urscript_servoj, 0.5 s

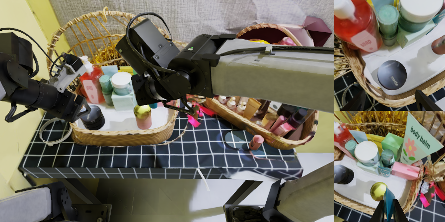R joints 58 84 70 -37 26 30, 268 41 195, 66 24 -71, 33 -94 -2, 14. L joints 12 63 47 -47 20 37, 263 252 133, 48 -24 -84, -49 -87 -2, 73. Camera -90 0 551, 62 1 -78, 1 -100 0
servoj([1.0047, 1.4733, 1.2254, -0.6403, 0.4484, 0.5151]) # right
rq_move(216) # right
servoj([0.2105, 1.0942, 0.8290, -0.8259, 0.3547, 0.6391]) # left
rq_move(52) # left

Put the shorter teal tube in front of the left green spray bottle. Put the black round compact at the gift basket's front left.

servoj([1.0317, 1.5489, 1.2644, -0.6066, 0.5231, 0.5281]) # right
rq_move(255) # right
servoj([0.2286, 1.0692, 0.8598, -0.9257, 0.3842, 0.6686]) # left
rq_move(53) # left
